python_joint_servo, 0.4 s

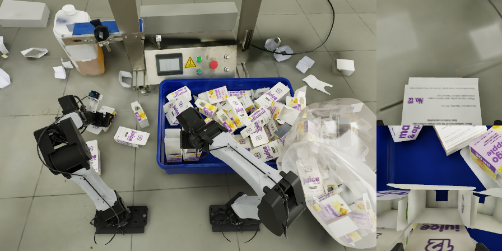R joints 37 77 62 -52 9 33, 259 -56 147, 39 10 -91, 5 -99 -9, 64. L joints 28 114 70 -13 31 37, 449 363 47, 65 -24 -72, -33 -94 2, 93. Camera -87 -17 875, 49 -3 -87, -2 -100 2
right.servo_j([0.652, 1.345, 1.076, -0.909, 0.159, 0.581])
right.gripper.move(0.064)
left.servo_j([0.495, 1.993, 1.216, -0.227, 0.547, 0.654])
left.gripper.move(0.093)

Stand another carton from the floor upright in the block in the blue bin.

right.servo_j([0.646, 1.346, 1.087, -0.905, 0.158, 0.579])
right.gripper.move(0.061)
left.servo_j([0.466, 2.037, 1.233, -0.172, 0.530, 0.625])
left.gripper.move(0.094)
